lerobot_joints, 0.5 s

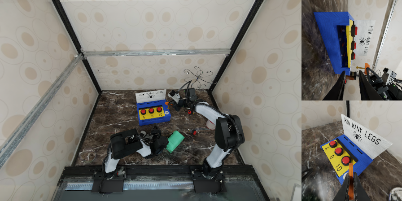R joints 14 99 72 -16 -37 -31, 424 -97 187, 42 72 -55, 87 -49 1, 9. L joints -69 115 41 52 -71 -113, 283 15 104, 99 7 -12, 11 3 99, 30. Camera -135 40 883, 65 1 -76, 0 -100 -1
{"right_j1.pos": 13.6, "right_j2.pos": 99.3, "right_j3.pos": 72.0, "right_j4.pos": -16.0, "right_j5.pos": -36.6, "right_j6.pos": -31.0, "right_grip.pos": 9, "left_j1.pos": -69.0, "left_j2.pos": 114.9, "left_j3.pos": 40.5, "left_j4.pos": 51.6, "left_j5.pos": -71.3, "left_j6.pos": -113.0, "left_grip.pos": 32}

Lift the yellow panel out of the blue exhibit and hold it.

{"right_j1.pos": 10.2, "right_j2.pos": 110.2, "right_j3.pos": 85.3, "right_j4.pos": -35.0, "right_j5.pos": -53.6, "right_j6.pos": -55.9, "right_grip.pos": 0, "left_j1.pos": -69.0, "left_j2.pos": 114.9, "left_j3.pos": 40.5, "left_j4.pos": 51.6, "left_j5.pos": -71.3, "left_j6.pos": -113.0, "left_grip.pos": 32}
